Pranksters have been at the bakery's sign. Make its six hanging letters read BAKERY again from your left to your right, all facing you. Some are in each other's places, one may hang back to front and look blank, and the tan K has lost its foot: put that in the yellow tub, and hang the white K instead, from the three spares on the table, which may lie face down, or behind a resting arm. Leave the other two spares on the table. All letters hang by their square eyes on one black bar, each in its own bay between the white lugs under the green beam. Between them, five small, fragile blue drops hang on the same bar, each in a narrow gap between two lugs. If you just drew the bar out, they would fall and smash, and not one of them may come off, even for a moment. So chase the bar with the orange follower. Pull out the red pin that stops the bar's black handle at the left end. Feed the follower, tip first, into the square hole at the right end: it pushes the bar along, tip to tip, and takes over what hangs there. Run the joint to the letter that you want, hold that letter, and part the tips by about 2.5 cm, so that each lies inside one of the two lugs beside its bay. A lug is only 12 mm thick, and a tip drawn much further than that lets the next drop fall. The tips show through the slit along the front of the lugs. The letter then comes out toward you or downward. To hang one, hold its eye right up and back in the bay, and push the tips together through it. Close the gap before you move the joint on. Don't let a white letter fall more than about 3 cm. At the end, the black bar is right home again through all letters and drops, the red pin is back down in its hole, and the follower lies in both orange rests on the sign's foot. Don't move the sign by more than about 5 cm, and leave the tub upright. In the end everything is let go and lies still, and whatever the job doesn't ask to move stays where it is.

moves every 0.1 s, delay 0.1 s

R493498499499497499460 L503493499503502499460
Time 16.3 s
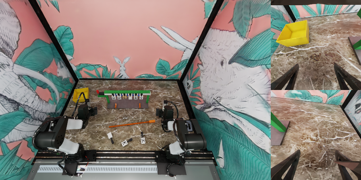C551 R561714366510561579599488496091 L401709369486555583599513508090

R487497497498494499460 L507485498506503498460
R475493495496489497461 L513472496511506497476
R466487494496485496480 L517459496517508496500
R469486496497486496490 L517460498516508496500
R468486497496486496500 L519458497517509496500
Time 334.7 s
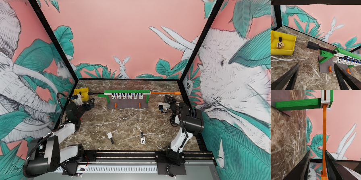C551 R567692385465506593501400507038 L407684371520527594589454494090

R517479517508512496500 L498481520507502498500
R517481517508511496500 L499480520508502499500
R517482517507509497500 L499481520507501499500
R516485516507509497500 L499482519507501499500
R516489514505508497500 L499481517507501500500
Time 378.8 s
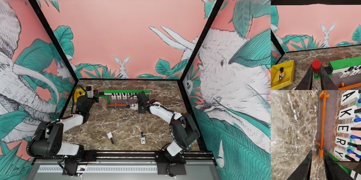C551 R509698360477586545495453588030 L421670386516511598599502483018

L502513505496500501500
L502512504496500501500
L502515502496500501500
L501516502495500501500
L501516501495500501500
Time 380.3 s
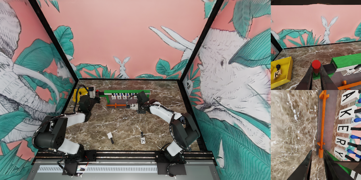C551 R509698360477586545495453588030 L422678388517518597598502483018

L500515497495500501500
L500515497495500501500
L500515497495500501500
L500515497495500501500
L500515497495500501500
L500515497496500501500
L500514497496500501500
L499509498497500501500
L499504499498500500500
L499502499499500500529
L499500499499500500529
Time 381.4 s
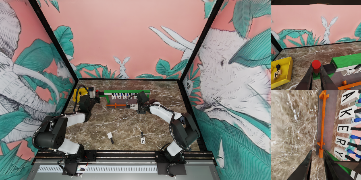C551 R509698360477586545495453588030 L422678388517518597598502483028

L499499500500500500518
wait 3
L498497492501500500500
L497494485502500500500
L497491476503500500500
L496489474504500499500
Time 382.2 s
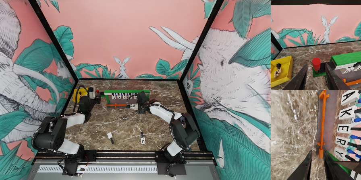C551 R509698360477586545495453588030 L421679386517519597598502483046

L496486477505500499500
L497487483505499499500
L498488486505500499500
L498489488504500499500
L497489488504499499500
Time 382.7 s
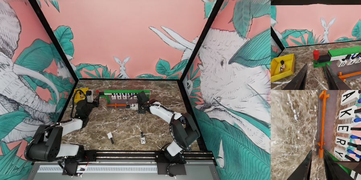C551 R509698360477586545495453588030 L420677378517516597598502483046

L498488488504500499500
L498491489504499500500
L497493490503499500500
L497494490
L497492493503499500500
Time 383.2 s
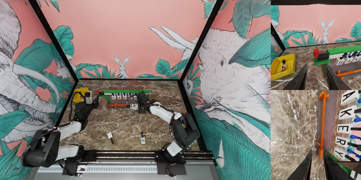C551 R509698360477586545495453588030 L420675375517514598598502483046

L497493495
L498495497
L498496497
L498496497
L498496497
L498496497
L498495497
L498495498
L498495498
L498495498
L498495498
L498495498
L498495498
L498495498
L498495498
L498496499
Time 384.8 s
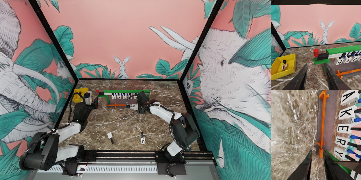C551 R509698360477586545495453588030 L420674373517512598598502483046

L499498500
hold
hold
hold
hold
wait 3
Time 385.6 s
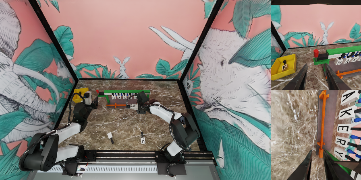C551 R509698360477586545495453588030 L420674373517512598598502483046

hold
hold
hold
hold
hold
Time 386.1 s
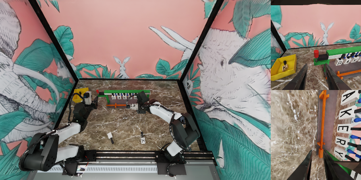C551 R509698360477586545495453588030 L419673373517511598599502483046

done
